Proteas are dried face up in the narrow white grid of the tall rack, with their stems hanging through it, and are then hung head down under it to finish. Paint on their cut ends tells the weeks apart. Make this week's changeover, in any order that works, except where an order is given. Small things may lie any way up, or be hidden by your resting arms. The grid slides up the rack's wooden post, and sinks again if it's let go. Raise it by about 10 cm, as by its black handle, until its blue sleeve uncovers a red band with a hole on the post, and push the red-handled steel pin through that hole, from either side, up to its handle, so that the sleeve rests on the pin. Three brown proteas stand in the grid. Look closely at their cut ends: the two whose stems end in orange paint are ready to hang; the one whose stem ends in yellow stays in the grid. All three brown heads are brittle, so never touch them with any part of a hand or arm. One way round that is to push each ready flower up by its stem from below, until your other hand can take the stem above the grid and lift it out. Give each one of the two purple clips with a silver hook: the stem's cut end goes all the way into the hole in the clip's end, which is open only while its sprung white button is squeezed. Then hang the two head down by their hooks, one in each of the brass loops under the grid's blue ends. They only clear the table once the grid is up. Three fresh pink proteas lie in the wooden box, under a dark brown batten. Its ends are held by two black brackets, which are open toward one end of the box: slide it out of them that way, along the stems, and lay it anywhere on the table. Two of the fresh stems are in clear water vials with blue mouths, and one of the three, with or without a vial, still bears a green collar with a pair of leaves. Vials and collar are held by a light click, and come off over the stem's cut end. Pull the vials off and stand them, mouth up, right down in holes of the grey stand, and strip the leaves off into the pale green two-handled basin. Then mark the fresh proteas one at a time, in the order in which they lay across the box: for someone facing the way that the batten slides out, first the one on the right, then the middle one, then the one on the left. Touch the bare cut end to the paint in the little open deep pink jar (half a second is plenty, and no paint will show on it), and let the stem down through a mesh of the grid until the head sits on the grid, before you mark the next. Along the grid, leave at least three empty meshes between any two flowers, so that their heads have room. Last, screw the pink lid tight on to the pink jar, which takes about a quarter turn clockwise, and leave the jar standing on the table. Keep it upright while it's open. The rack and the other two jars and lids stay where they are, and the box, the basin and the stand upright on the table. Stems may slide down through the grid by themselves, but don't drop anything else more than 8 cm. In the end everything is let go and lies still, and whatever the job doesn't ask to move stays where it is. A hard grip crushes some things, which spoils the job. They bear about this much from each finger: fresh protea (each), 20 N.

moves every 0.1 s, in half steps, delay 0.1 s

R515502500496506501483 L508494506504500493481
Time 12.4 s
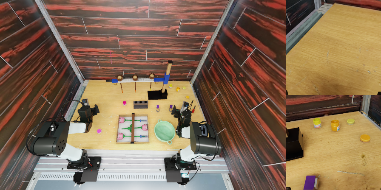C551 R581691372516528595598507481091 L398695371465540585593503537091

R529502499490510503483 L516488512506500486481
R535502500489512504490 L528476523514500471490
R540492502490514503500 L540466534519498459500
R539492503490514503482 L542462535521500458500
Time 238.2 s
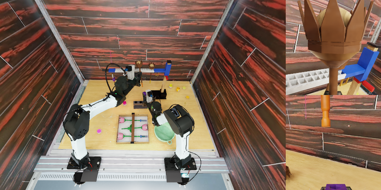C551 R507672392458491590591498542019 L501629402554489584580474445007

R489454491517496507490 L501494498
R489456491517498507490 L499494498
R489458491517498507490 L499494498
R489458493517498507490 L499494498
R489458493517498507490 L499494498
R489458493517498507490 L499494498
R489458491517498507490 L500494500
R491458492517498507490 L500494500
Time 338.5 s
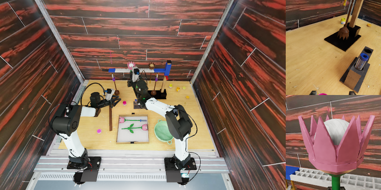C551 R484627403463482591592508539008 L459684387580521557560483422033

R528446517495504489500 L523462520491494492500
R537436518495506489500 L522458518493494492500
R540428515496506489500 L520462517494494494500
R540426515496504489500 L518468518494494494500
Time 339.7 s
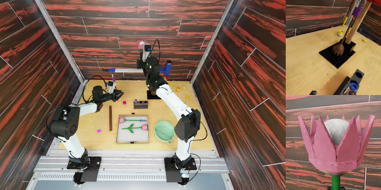C551 R501595409472485595596504529008 L466670393579519558561468428033

R511488522493500490500 L529446520488492489500
R500498542495500491500 L525446520488492489500
R484526565493500492500 L525448522488492489500
R471574576488500489500 L527444521488490487500
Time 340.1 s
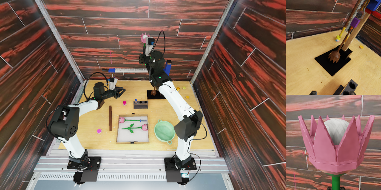C551 R505584410474481594596504528008 L469664395579519559561461431033

R465606578483498486500 L532438522488490487500
R472602559486498488500 L529442518488492487500
R481574541491498490500 L524446518490492488500
R487548527496498493500 L524444518488492487500
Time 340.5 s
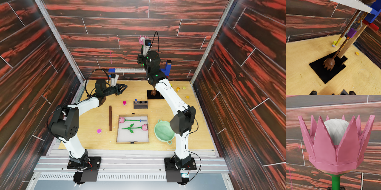C551 R502595417473487595596502528008 L473657397578518559560454435033

R488538522498498494500 L529438520486490488500
R488540522498498494500 L531438520488492487500
R488540522496498495500 L529446518490492488500
R488540522496500495500 L527454519486492488500
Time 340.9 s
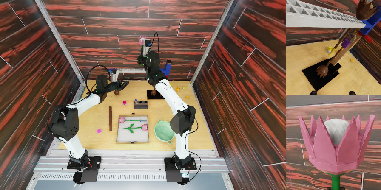C551 R502595418472487595596502528008 L477648399578516560559448438033

R487538521496500495500 L527456521484490488500
R487538521496500495500 L525462520486492490500
R487538521496500495500 L525472520487492491500
R487538521496500495500 L523486520485494492500
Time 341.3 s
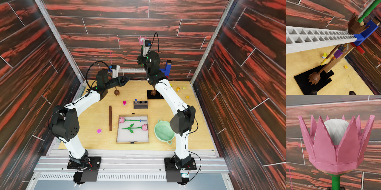C551 R502595418472487595596502528008 L479640401577515561557442442033

R487538521496500495500 L523488520486494494500
R489538520496500495500 L523492520488494493500
R490532516496500495500 L523498520488494495500
R494520508 L520504519488494495500
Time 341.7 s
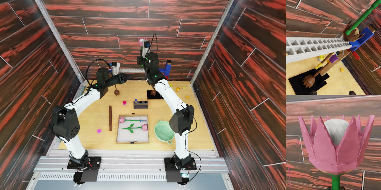C551 R501599420472489595596501528008 L481636402577515562556438445033

R499504502 L519504521491494497500
L518502519491496497500
L520498519493496496500
L520502517493496496500
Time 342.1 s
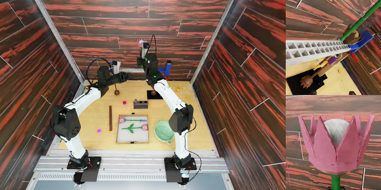C551 R501600420472489595596501528008 L481634403577516562556436447033

L517506516495496497500
L515512514495496497500
L513512515
L513512515
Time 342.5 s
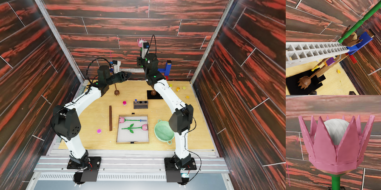C551 R501600420472489595596500528008 L482634403576516563556435448033

L515512514
L515512514
L515512514
L515512514
L515512514
L512508513
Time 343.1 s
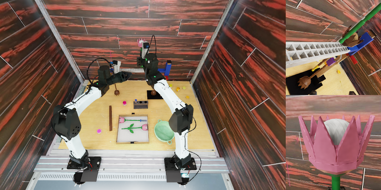C551 R501600420472489595596500528008 L483635403576517563556434450033

L507500508
L501490504
L499488502
L501488502
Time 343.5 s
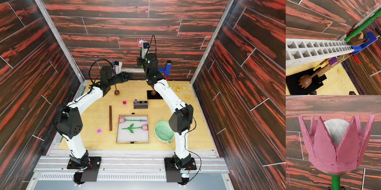C551 R500600420472489595596500528008 L484637404576518563556433451033

L500488500
L500488500
L500488500
L500488500
L500488500
L500488500
L500490500
L500490500
L500494500
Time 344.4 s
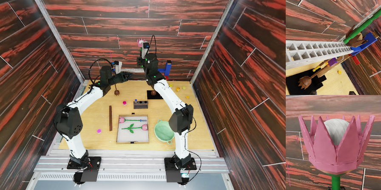C551 R500600420472489595596500528008 L484636404576517563556434451033

L500494500
L500496500
L500496500
R500506500 L500496500
R500512500 L500496500
R500514500 L500496500
R497508497 L500496500
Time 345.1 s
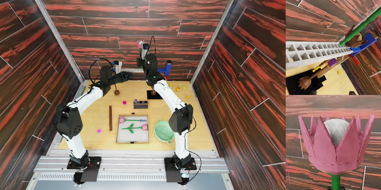C551 R500604421472491596596500528008 L484636405576517563556434450033

R496496493
R497490490
R497486490
R499482490
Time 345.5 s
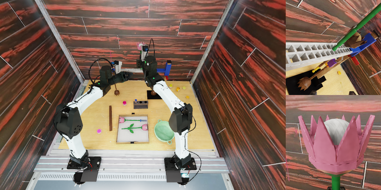C551 R500606422472491596596500528008 L484636405576516563556434450033

R501478489
R501480489
R501480489
R499482490
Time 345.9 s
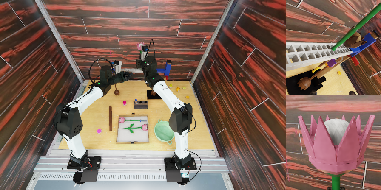C551 R500606421472490596596500528008 L484636405576516563556434450033

R501482489
R501480489
R501482489
R501480489
R501480489
R499482490
R499480490
R499480490
R501480489
R501480489
R501480489
R499480490
R499482490
R501482491
R503482491
R501482491
R501480491
R501482491
R501480491
R503474489505498503500
R504466484505498503500
R504468484505500503500
R501468483505498503500
R505472488
R508478491505500503500
R506482492502500501500
R504482493
R504482493
R504482493
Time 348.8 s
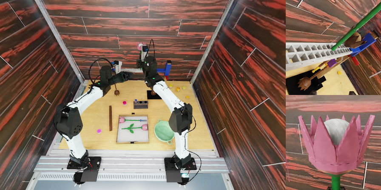C551 R500606421472490595596500528008 L484636405576516563556434450033

R506482492
R506482492
R506482492
R504482493
R504482493
R504482493
R504482493
R504482493
R504482493
R504482493
R504482493
R504482493
R505486494
R503490497
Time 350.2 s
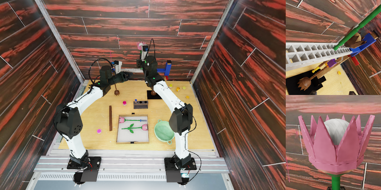C551 R500604421472490595596500528008 L484636405576516563556434450033

R502496499
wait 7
R500502500
R499510502498500499500
R497516503
R497520503495498497500
R495526506493498498500
R495532506493498496500
R495530506493498498500
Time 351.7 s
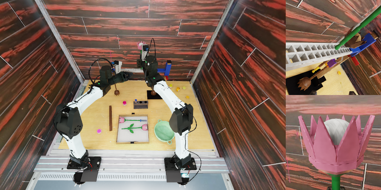C551 R500604421471490595596500529008 L484636405576516563556434450033

R496536507493500496500
R497542509491500497500
R497546511491500497500
R497548509490500495500
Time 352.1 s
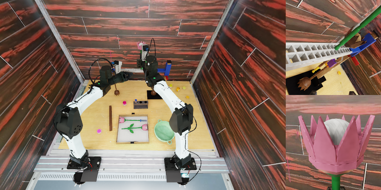C551 R500605421471490595596500529008 L484636405576516563556434450033

R496546507491500497500
R494546506491502497500
R495544506491502497500
R495542506493502496500
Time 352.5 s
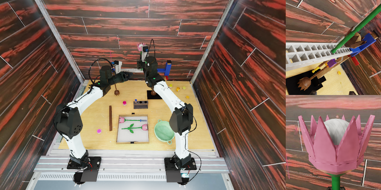C551 R500607421471492595596499529008 L484636405576516563556434450033

R494546506491500497500
R494546506491500497500
R494546506490500495500
R494540506493502496500
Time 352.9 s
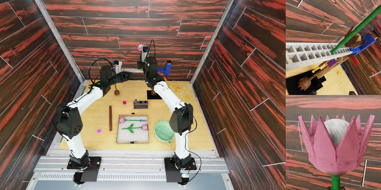C551 R500607421471492595596499529008 L484636405576516563556434450033

R495534506493502496500
R495530504493502498500
R495530504493502498500
R493530504493502498500
R493530504493500498500
R493530504493500498500
R493530504493500498500
R495530504493502498500
R495530504493502498500
R495530504493502498500
R495530506493502496500
R495528506494502495500
R495528506493502498500
R495528506493502498500
R495528506493502498500
R495530506493502498500
R495530506493502498500
R497528505494502495500
R500528506494502495500
R498528507495502497500
R497528505493502498500
R495528506493502498500
R497528505493502498500
R498528507495502497500
R498528507494502495500
R498528507494502495500
R497530505493502498500
R497522505493502498500
R497514505493502498500
R499504504495502497500
R501496502495502497500
R501488502498502499500
R501482502502502501500
R499484504505502503500
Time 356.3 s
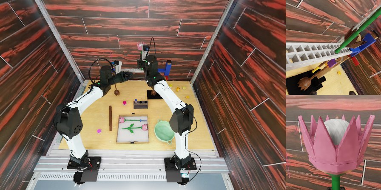C551 R501604420471493595596499529008 L484636405576516563556434450033

R499488504507502504500
R497494505506500505500
R497494505505500503500
R497496505
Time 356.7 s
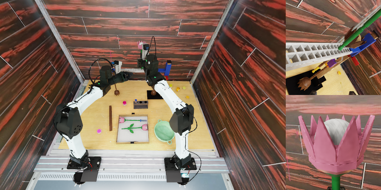C551 R501603420471492595596500529008 L484636405576516563556434450033

R495496506
R495498506
R495496506
R497496505
R497496505
R497498505
R495498506
R497496505
R497498505
R495498506
R497498505
R497496505
R497496505
R497498505
R497496505
R497496505
R497496505
R497498505
R495496506
R497498505
R497498505
R497498505
R497498505
R497498505
R497498505
R497498505
R495500506
R495502506
R495506506
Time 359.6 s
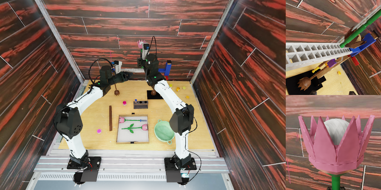C551 R501601420471489595596500529008 L484636405576516563556434450033

R495512506
R495514506
R496514507
R492520507
R486524509
R486526509
R488528510
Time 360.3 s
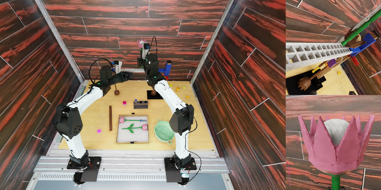C551 R501600420471487595596500529008 L484636405576516563556434450033

R491530511
R495526510
R501522510
R500522508
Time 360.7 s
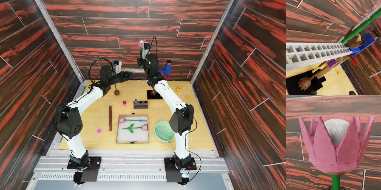C551 R501600420471487595596500529008 L484636405576516563556434450033

R500518506
R495518506
R497518505
R497518505
R497518505
R495518506
R495518506
R497518505
R497518505
R495518506
R495518506
R497518505
R497518505
R497518505
R495518506
R495518506
R495518506
R497516505
R497514505
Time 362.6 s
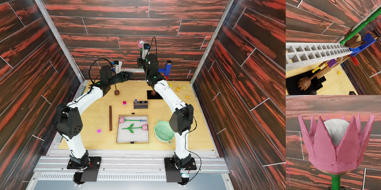C551 R501601421471488595596500529008 L484636405576516563556434450033

R499512502
R499510502
R499508502
R498508501
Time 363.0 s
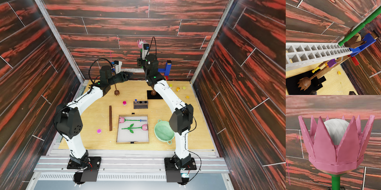C551 R501602421471489595596500529008 L484636405576516563556434450033

R498508501
R499512502
R501520504495500497500
R502524506494500495500
R502530508494500494500
R502534508492500494500
R502538508491500492500
R500542508491500492500
R502536508492500494500
R502536508492500494500
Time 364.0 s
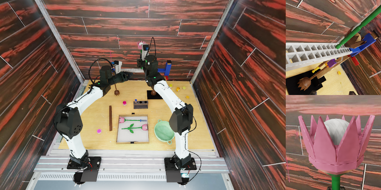C551 R500605421471491595596499529008 L484636405576516563556434450033

R500534506493500496500
R500536506493500496500
R500540506493500496500
R500538506493500496500
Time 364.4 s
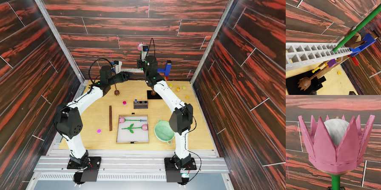C551 R500607421471493595596499529008 L484636405576516563556434450033

R500536506493500496500
R498544507491500497500
R498546507490500495500
R498546507490500495500
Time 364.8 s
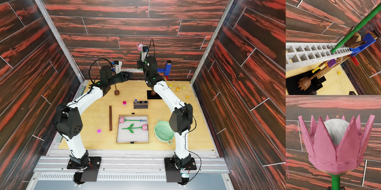C551 R500607422471492595596499529008 L484636405576516563556434450033

R500500500500500500500
hold
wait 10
R500492500
R500484500
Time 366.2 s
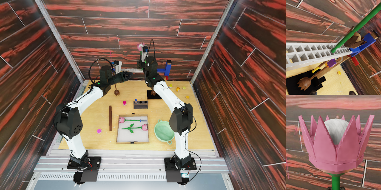C551 R500607422471492595596499529008 L484636405576516563556434450033

R501474498502500501500
R503470495505500503500
R500474494505500503500
R498476492505500503500
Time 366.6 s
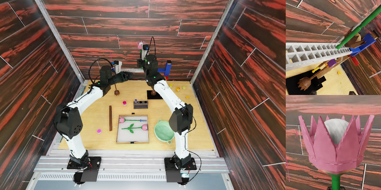C551 R500603421471491595596499529008 L484636405576516563556434450033

R498480492
R499486496
R499490498
R499490498
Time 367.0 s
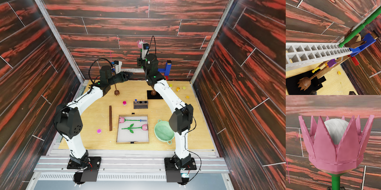C551 R500602421471490595596499529008 L484636405576516563556434450033

R499490498
R499490498
R499492498
R499492498
R499494498
R499494498
R499494498
R499494498
R499494498
R499494498
R499494498
R499494498
R499494498
R499496498
R499496498
R499496498
hold
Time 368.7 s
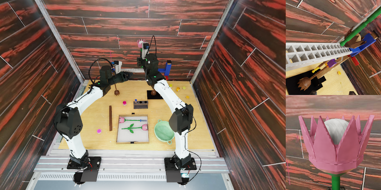C551 R500601421471489595596500529008 L484636405576516563556434450033

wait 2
R500504500
R501510502498500499500
R499518502497500497500
R499526504494500495500
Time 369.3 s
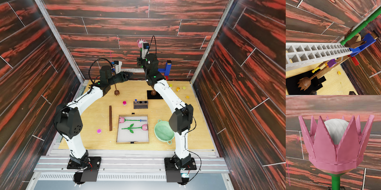C551 R500601421471488595596500529008 L484636405576516563556434450033

R499530504492500494500
R497534505492500494500
R498538507491500492500
R498542507489500493500
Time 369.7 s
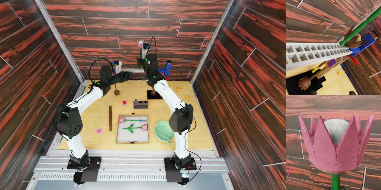C551 R500602421471489595596499529008 L484636405576516563556434450033

R498542507489500493500
R498544507489500493500
R498546507489500493500
R498546507490500495500
